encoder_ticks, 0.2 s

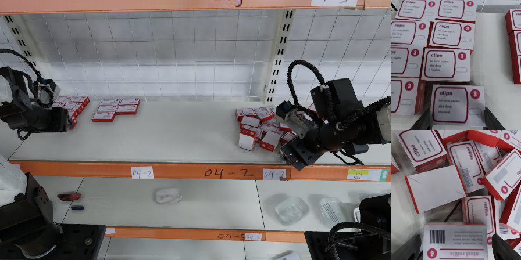R joints 16 65 19 -8 0 -26, 253 -236 25, 56 16 -81, 59 -76 25, 79. L joints 28 92 36 4 16 19, 339 437 25, 65 4 -76, 6 -100 0, 54. Camera -178 -6 473, 74 5 -67, 4 -100 -3
2232,2792,2261,1961,2049,1751,79,2362,3094,2452,2098,2226,2264,54

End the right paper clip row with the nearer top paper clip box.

2236,2794,2262,1956,2051,1754,51,2361,3094,2452,2098,2226,2263,69
